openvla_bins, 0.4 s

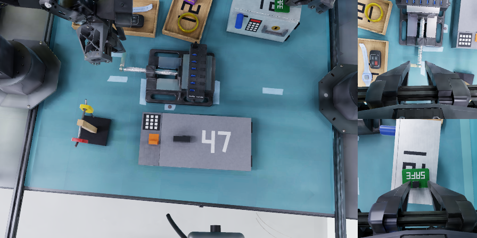R 293 -320 728, -51 12 85, 11 -97 20, 30. L -132 -175 654, 41 17 89, 1 98 -19, 25. Camera 790, 1 -20 -98

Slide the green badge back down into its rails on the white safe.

128 128 129 128 128 128 110 128 128 128 128 128 128 87
